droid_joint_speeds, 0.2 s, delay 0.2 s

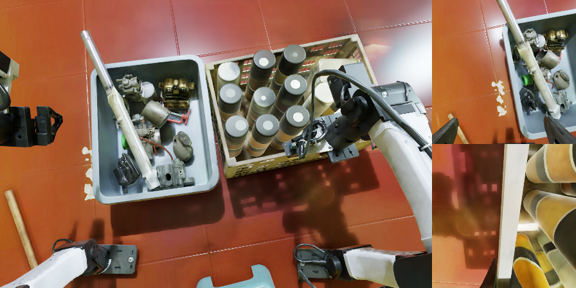R joints 11 94 82 -80 -5 -95, 270 -240 157, -5 9 -100, 96 28 -2, 7. L joints 12 78 98 -84 7 12, 279 350 311, 47 -1 -88, -3 -100 0, 92. Camera 103 0 799, 26 1 -96, 2 -100 0

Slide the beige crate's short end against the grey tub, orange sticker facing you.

[0.08, -0.05, -0.04, 0.07, -0.13, 0.30, 1.00, 0.00, 0.00, 0.00, 0.00, 0.00, 0.00, 0.00]
